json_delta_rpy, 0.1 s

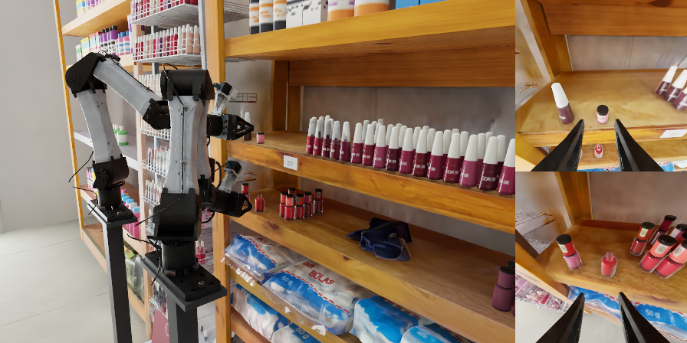R 309 3 33, 89 24 -38, 26 -97 0, 48. L 324 4 260, 99 -4 -12, -4 -100 0, 43. Camera -273 -844 379, 59 78 -23, 80 -60 0

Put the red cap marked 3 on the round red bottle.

{"right": {"position": {"x": -0.5, "y": 8.9, "z": 2.7}, "rotation": {"roll": -0.2, "pitch": -1.6, "yaw": 0.0}, "grip": 0.52}, "left": {"position": {"x": -1.3, "y": 6.9, "z": 1.9}, "rotation": {"roll": -0.4, "pitch": 0.8, "yaw": -0.6}, "grip": 0.49}}
